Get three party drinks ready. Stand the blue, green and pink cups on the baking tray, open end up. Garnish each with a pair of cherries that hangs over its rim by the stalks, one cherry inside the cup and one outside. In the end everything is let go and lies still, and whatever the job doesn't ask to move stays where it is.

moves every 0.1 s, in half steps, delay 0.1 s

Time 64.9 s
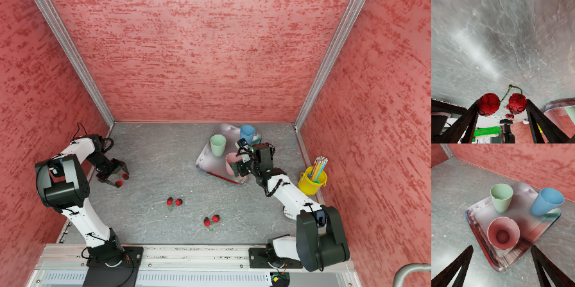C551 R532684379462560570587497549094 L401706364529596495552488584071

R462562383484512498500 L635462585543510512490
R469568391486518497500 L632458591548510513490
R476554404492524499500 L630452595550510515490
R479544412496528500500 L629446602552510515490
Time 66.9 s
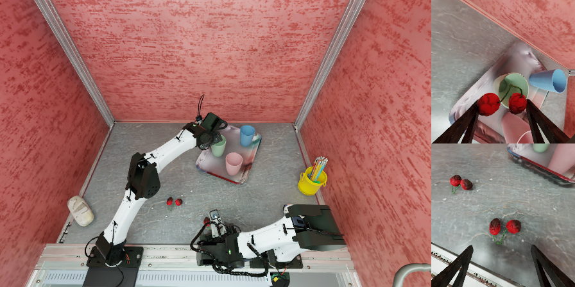C551 R505712315475569568594502533094 L499690409514579560590464526071

R505486510510504497500 L504476520510500499490
R503490506506502497500 L504476520510500499490
R502496504 L504480518510500499490
L501488510506500499490
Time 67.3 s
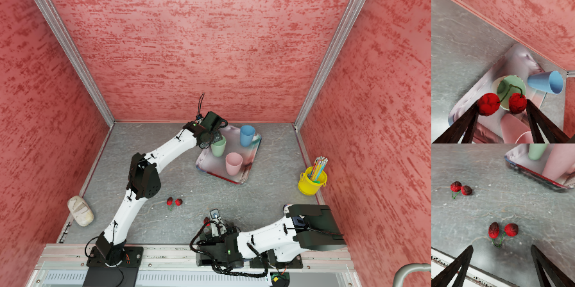C551 R505710316476566572595501531094 L499688411514577562590464525071

L501494508
L503494506
L503496506
L503496506
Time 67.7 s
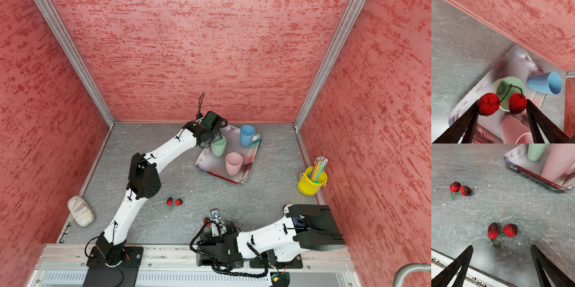C551 R506710317477565572595500531094 L499688411514576563590464524071

L500498504
hold
hold
hold
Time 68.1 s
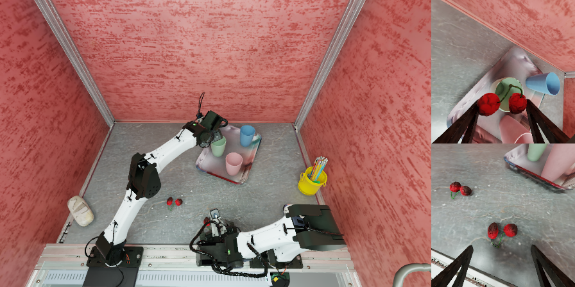C551 R506710317477565572595500531094 L500687412514575564590463524071

hold
R497514508 L494512501500502500490
R494524521500496500500 L490522503
R491534527 L490536499
R491540527 L492528497
